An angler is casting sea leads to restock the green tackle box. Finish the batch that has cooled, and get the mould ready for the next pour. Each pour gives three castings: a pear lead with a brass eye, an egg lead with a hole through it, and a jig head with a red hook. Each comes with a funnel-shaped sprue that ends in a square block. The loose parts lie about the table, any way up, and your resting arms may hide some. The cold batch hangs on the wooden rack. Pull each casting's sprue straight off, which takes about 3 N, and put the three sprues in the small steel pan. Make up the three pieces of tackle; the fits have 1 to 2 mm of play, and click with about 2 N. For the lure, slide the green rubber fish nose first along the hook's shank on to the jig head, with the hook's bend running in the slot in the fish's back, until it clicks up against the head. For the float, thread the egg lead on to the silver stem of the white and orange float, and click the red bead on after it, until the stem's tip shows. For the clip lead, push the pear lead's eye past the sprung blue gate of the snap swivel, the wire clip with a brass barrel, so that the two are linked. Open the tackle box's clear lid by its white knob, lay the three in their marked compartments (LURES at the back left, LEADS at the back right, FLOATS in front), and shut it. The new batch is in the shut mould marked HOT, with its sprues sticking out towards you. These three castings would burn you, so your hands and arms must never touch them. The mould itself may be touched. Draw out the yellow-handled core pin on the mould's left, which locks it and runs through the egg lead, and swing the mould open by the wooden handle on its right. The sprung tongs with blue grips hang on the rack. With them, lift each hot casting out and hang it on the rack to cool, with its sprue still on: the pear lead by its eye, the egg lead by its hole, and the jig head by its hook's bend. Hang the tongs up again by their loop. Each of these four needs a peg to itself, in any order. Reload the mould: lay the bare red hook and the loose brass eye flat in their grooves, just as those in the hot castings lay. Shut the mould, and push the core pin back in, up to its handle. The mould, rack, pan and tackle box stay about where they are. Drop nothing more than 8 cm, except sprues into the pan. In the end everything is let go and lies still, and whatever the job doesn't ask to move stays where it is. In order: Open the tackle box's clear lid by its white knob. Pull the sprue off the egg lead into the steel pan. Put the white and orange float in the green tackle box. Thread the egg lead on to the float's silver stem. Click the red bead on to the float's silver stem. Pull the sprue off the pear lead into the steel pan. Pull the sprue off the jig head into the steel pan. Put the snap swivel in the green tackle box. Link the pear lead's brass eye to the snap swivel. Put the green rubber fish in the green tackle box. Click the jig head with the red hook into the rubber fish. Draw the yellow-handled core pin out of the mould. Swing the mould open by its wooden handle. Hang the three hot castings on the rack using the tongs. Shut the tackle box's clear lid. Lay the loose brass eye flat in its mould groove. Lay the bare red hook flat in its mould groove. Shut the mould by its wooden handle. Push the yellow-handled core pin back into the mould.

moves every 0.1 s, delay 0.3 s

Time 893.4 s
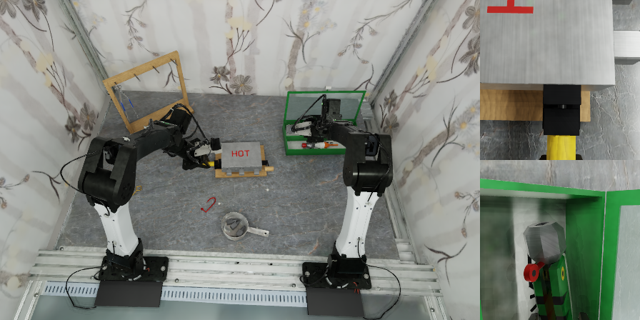C558 R569715421475576559497438578025 L477712375557582503506499400016

R498484505505497500500
R497482510507497500500
R497479513509496500500
R497478515509496500500
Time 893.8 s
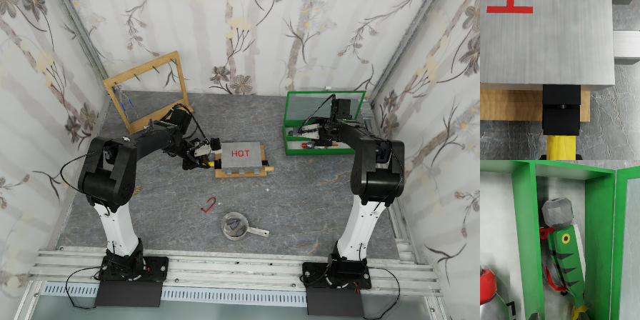C558 R573711412477580555499444583025 L477712375557582503506499400016

R497478515509497500500
R498479515509498500500
R499480513508499500500
R499485510506499500500
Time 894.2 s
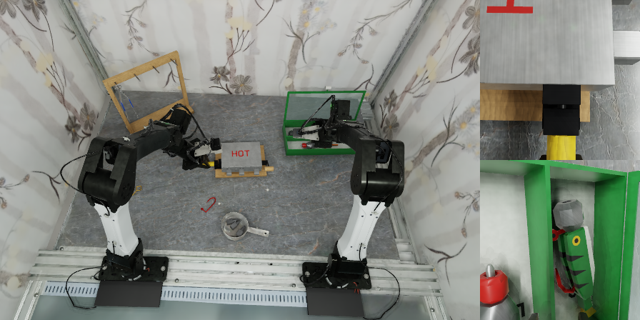C558 R573712412476581554498444583025 L477712375557582503506499400016

R500491506503500500500
R500498502
R500502499
R500504498
